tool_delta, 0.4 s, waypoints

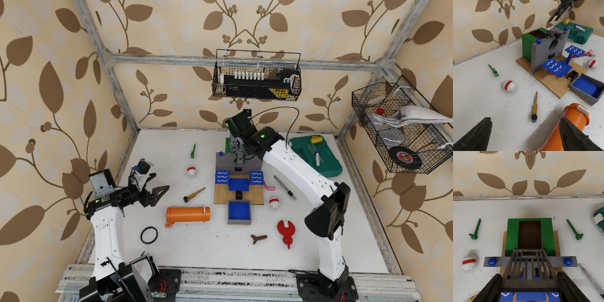R 70 610 560, -2 68 73, 100 4 -2, 59. L -231 663 407, 61 40 68, 74 0 -67, 75. Camera 879, 1 77 64, 100 -1 0

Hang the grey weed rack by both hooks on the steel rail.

R488497517496500496459 L499500500501499500501
